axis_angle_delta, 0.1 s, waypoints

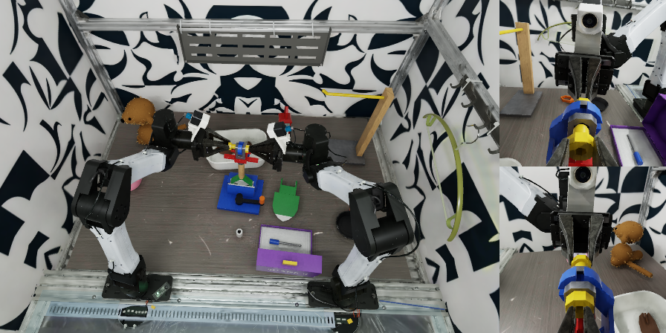R 348 -30 262, 12 99 -5, 99 -12 -1, 7. L 359 54 267, -11 -99 0, -99 11 5, 21. Camera -169 -36 925, 56 2 -82, 4 -100 0

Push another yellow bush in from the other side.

right position: 0.0 0.0 0.0; rotation: 0.80 0.59 0.15 0.7; gripper: 0.7
left position: -0.1 -0.3 -0.2; rotation: 0.21 -0.19 0.96 0.2; gripper: 0.0
